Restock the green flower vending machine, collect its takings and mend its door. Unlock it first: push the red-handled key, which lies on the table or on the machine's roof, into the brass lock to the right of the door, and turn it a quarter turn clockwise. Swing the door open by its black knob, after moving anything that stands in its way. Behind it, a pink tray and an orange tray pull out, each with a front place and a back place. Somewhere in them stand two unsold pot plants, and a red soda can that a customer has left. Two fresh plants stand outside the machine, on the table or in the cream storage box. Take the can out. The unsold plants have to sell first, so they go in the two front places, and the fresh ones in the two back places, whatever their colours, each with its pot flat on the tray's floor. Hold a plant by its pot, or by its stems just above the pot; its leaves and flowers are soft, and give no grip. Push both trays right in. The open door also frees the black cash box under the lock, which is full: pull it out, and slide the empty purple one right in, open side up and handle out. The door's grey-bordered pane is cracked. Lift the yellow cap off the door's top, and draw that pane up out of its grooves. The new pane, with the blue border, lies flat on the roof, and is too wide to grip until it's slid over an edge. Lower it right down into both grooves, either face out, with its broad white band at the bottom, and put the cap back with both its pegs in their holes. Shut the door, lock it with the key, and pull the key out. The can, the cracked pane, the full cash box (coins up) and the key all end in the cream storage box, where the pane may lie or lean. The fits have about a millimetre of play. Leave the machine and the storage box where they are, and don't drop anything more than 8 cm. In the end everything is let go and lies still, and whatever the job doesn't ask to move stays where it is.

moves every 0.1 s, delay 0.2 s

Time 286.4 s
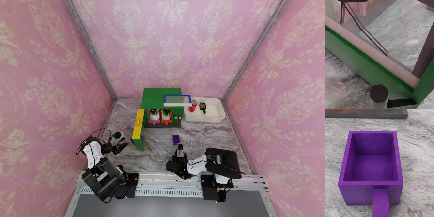C552 R527716325501542591600500499012 L438686328569549554563497422047

R502477518
R501476526499498501490
R500483531499496501490
R498488532499494501490
R493489532499493503490
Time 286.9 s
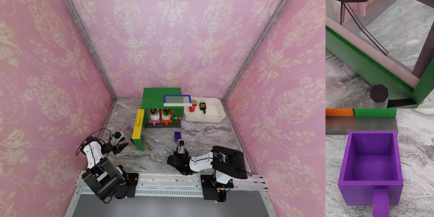C552 R531711332505541591600498495012 L438686328569549554563497422047

R489487530500492505490
R486486524501492506490
R485488519501492506490
R485490517501493506490
R486492516501494506490
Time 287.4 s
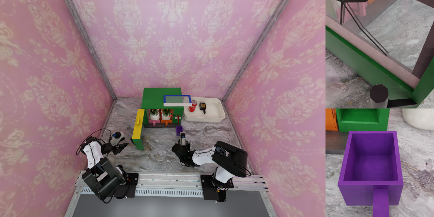C552 R535710343506543590600494497012 L438686328569549554563497422047

R486492513501495506490
R485492512501495506490
R484491512501495506490
R484490514502496507490
R483489514502496507490
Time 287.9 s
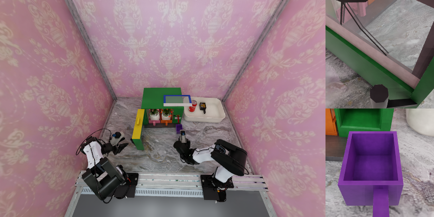C552 R535711347504544590600493499012 L438686328569549554563497422047

R482489513502496508490
R483488510503497508490
R483488508503497508490
R484488506503497507490
R484488506502497507490
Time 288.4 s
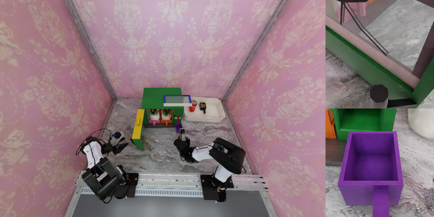C552 R535711350503545589600493500012 L438686328569549554563497422047

R485488506502497507490
R485488506502497507490
R488490505502498506490
R492493503502498505490
R495495502501499503490
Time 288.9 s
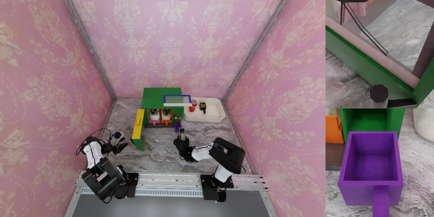C552 R533710351501544590600496501012 L438686328569549554563497422047

R498497501
hold
hold
hold
R500498504501501500490
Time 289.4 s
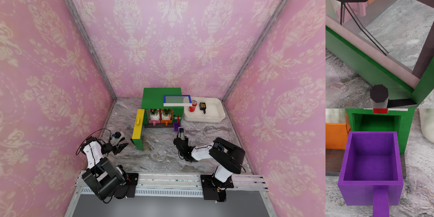C552 R531709352498543590600499503012 L438686328569549554563497422047

R499498507502502500490
R499498509502503500490
R499500509502503499490
R501503509501503498490
R502504509502504498490
R502503508502503498490
R503503505501503498490
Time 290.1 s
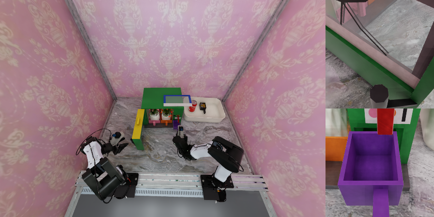C552 R530707355499541591600501501012 L438686328569549554563497422047

R504502502501503498490
R504502501501502498490
R504503500501502498490
R504504500500502498490
R504504500
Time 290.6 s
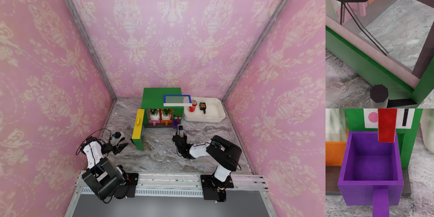C552 R529707357500540592600501500012 L438686328569549554563497422047

R503504499
R502502499
R502502499
hold
hold
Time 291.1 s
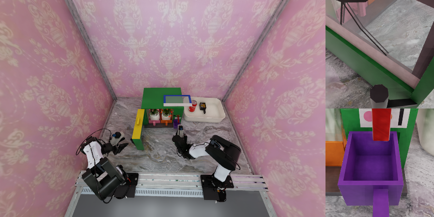C552 R530707357502540592600499499012 L438686328569549554563497422047

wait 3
R501503500
R501504500499500499490
R501504500
R501503500
hold
hold
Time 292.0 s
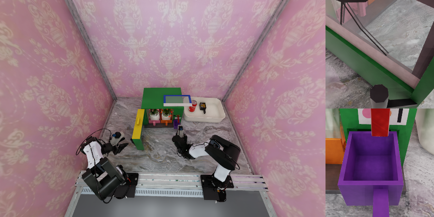C552 R531708357502540591600498498012 L438686328569549554563497422047

hold
R499501504500501500490
R498500507
R497499511501502501490
R496496513502502502490
R496494513502502502490
R497492517502502503490
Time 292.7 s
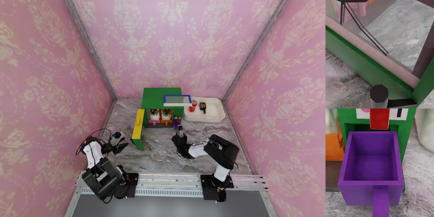C552 R531710357503542591600497498012 L438686328569549554563497422047

R497490521503502504490
R497489523503502505490
R500500500500500500490
R500500500
hold
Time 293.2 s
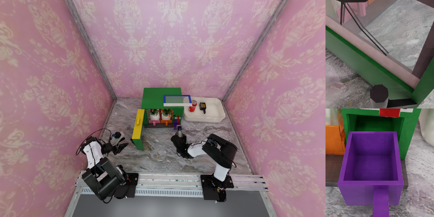C552 R530712357504543590600494499012 L438686328569549554563497422047

hold
R501497496
R502494491500500501490
R505490487501498504490
R508485484502497507490
R504484487502497508490
R496485493502497508490
R490489500502498507490
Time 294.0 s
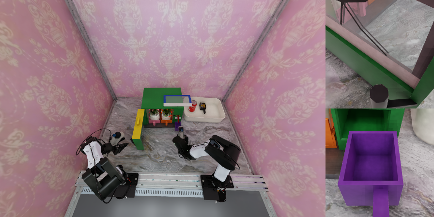C552 R534711354504544590600494498012 L438686328569549554563497422047

R490492503502498505490
R490492505502499505490
R489492508502499505490
R488493509502500505490
R489494509501500505490
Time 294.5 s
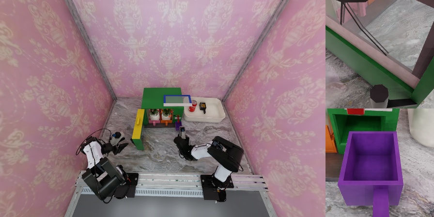C552 R534710354503543590600497498012 L438686328569549554563497422047

R492495507501500504490
R494495505501499504490
R494497502500499503490
R494497502500499503490
R494497501500498503490
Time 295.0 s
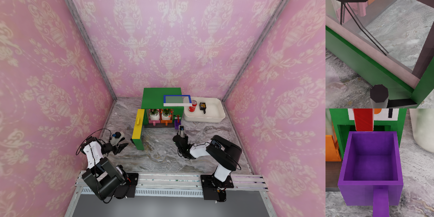C552 R533709357503542591600498497012 L438686328569549554563497422047

R494497501500498503490
R495498501
R496497501
R497497501
R498497501
R499497501
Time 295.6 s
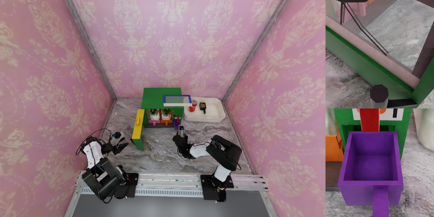C552 R532709357502543590600500498012 L438686328569549554563497422047

R499497501
R500497501
R500498500
hold
hold
hold
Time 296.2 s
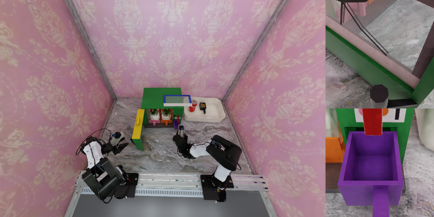C552 R531708357501542591600501499012 L438686328569549554563497422047

hold
R499497501
R497495503501501501490
R497495503
R498496502
R500497501
R500498501
R500498501
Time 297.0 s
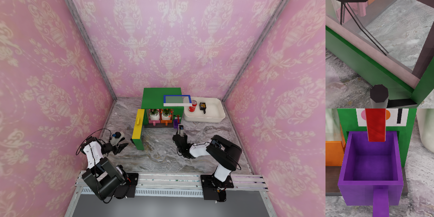C552 R531708358501542591600502498012 L438686328569549554563497422047

R500497501
R500498501
R500498501
R500498501
R500498501
R500498501
R500498501
R500498501
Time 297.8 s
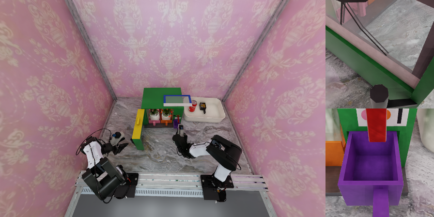C552 R530708358501542591600502498012 L438686328569549554563497422047

R500498501
R500498501
R500498501
R500498501
R500498501
R500498501
R500498501
R500498501
R500498501
R500498501
R500498501
R500498501
R500497503
R499497505502501501490
R498497509
R498497512502502501490
R497497516502502501490
R498497517502502502490
R498497514
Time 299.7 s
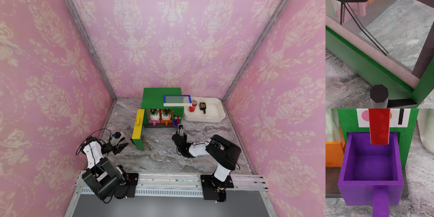C552 R530708359502542591600501497012 L438686328569549554563497422047

R498497514
R499497515
R499497516
R499498516
R499498517
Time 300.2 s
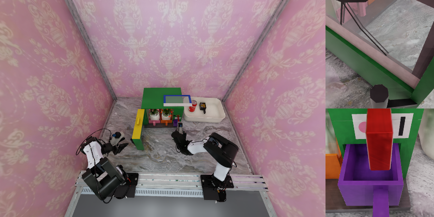C552 R530708363503542591600501496012 L438686328569549554563497422047

R499498517501499501490
R500498517
R500498517
R500499516501498501490
R500499517
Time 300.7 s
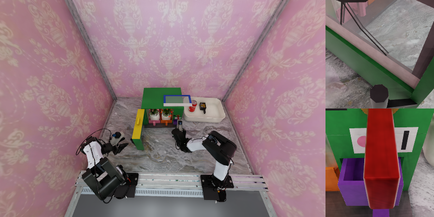C552 R530708368504542591600501496012 L438686328569549554563497422047

R500499516
R500499516
R500499513
R500500512
R500500513
